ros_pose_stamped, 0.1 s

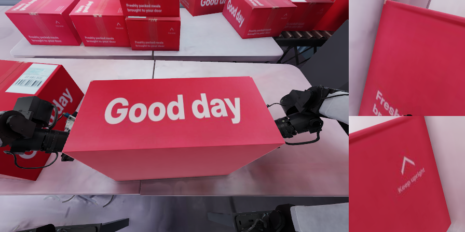R 250 -266 106, 2 69 -73, -29 -69 -66, 0. L 254 212 106, 13 -70 -70, 28 -66 70, 0. Camera 69 -4 555, 54 -6 -84, -6 -100 3
right_pose: {position: {x: 0.2505, y: -0.2659, z: 0.1064}, orientation: {x: -0.918, y: 0.142, z: 0.044, w: 0.368}}
right_gripper: {position: 0.0000}
left_pose: {position: {x: 0.2536, y: 0.2115, z: 0.1056}, orientation: {x: 0.910, y: 0.153, z: 0.004, w: 0.386}}
left_gripper: {position: 0.0000}

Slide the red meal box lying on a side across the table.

right_pose: {position: {x: 0.2488, y: -0.2647, z: 0.1117}, orientation: {x: -0.918, y: 0.139, z: 0.041, w: 0.368}}
left_pose: {position: {x: 0.2471, y: 0.2084, z: 0.1117}, orientation: {x: 0.910, y: 0.154, z: -0.009, w: 0.384}}
